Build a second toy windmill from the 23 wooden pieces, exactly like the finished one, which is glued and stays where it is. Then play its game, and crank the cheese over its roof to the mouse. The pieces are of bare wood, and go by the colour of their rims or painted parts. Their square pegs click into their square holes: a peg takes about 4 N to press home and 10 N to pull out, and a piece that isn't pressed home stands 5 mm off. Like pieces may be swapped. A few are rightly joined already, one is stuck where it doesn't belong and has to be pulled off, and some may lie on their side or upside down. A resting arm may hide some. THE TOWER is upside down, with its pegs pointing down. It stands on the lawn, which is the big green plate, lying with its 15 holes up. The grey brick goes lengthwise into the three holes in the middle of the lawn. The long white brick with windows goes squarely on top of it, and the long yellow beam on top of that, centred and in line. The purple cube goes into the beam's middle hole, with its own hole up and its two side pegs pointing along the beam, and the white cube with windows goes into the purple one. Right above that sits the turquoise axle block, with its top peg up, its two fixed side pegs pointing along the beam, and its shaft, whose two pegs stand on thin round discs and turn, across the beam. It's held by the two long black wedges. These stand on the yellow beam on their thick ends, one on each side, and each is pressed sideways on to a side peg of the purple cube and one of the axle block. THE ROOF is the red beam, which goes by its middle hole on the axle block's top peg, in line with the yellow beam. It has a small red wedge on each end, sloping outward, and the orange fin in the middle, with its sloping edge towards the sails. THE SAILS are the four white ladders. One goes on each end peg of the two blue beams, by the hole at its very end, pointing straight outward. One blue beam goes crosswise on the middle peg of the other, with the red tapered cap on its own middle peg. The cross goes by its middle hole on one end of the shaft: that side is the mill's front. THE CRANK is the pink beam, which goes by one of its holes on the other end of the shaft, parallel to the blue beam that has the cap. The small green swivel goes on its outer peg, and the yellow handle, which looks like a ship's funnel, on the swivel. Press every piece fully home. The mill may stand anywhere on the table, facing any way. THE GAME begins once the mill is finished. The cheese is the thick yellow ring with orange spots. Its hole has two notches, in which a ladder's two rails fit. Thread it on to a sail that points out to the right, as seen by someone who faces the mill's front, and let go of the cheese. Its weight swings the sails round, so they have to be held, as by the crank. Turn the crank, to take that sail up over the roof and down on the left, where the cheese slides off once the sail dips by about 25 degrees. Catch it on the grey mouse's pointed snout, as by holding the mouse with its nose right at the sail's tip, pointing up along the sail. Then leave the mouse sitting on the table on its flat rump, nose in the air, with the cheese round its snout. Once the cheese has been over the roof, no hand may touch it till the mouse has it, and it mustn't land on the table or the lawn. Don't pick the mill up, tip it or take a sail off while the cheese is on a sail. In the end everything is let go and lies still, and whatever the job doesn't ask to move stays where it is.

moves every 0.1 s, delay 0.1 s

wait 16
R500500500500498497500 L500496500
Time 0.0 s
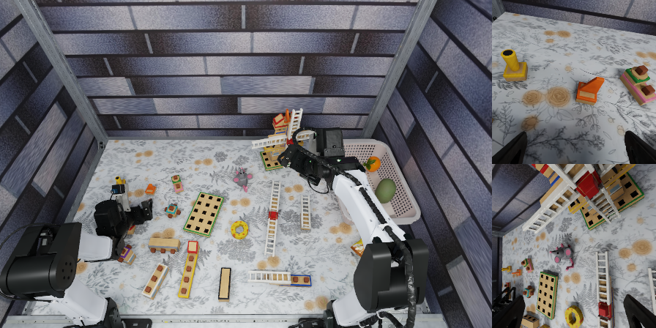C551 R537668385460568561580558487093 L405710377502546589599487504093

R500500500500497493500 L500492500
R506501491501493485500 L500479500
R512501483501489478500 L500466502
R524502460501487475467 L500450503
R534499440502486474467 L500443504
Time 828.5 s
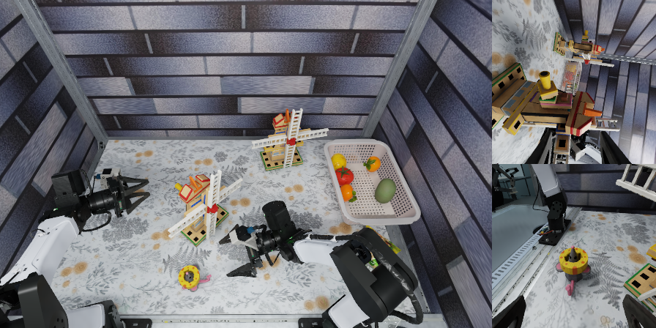C551 R486692319407522472472505596091 L431665361581524553516403521045

R500493499 L495494500
R500493499 L496494500
R500493499 L498497500
R500493499 L498499500
R500493499 L498500500
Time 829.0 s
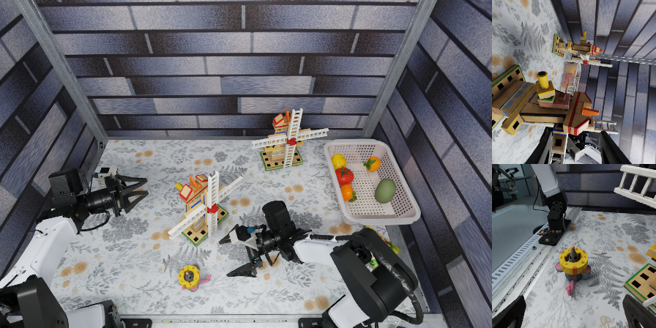C551 R486692319407522472472505596091 L430664361581524554516403519045

R500494499
R500496500 L498499500
L498499500
L498500500
L498499500
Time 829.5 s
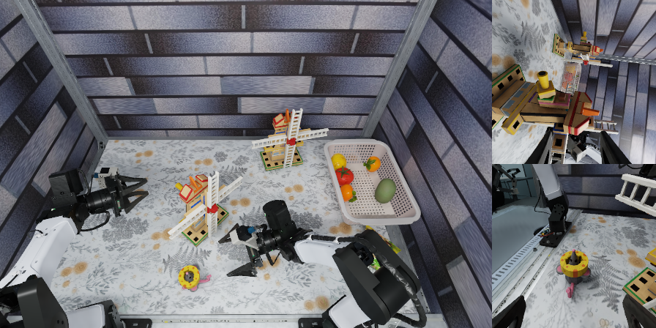C551 R486690319406520471471502596091 L430664361581524554516403520045

L498499500
L498499500
L498499500
L498499500
hold
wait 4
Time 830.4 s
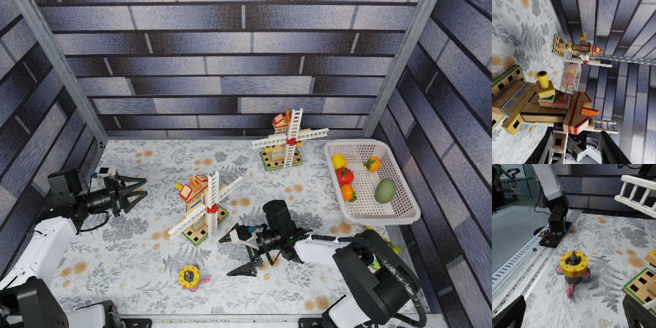C551 R486690319406520471471503596091 L430663361581524554516403519045

hold
hold
hold
hold
hold
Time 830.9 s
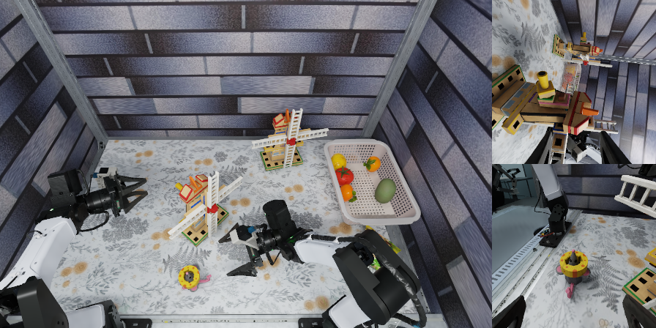C551 R486690319406520471471503596091 L430663361580524554516403519045

hold
hold
hold
hold
hold
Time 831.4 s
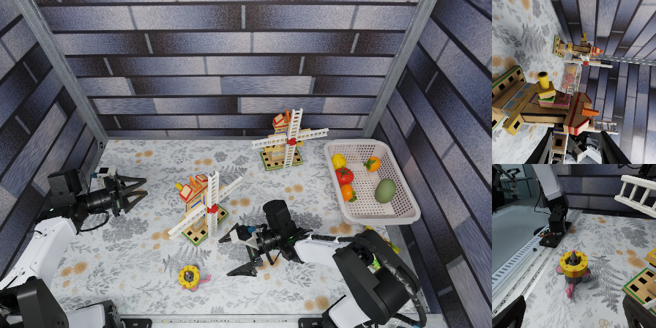C551 R486690319406520471471503596091 L430663361580525554517403519045

done
